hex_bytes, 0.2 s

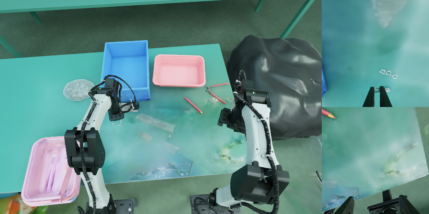R 268 725 261, -1 100 0, 93 1 -37, 59. L -233 845 370, 1 100 7, 22 7 -97, 8. Camera 899, -2 90 44, 100 2 0

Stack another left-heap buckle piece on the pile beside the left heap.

8008008008008008005B87BC80F7F97E97E6628F4D
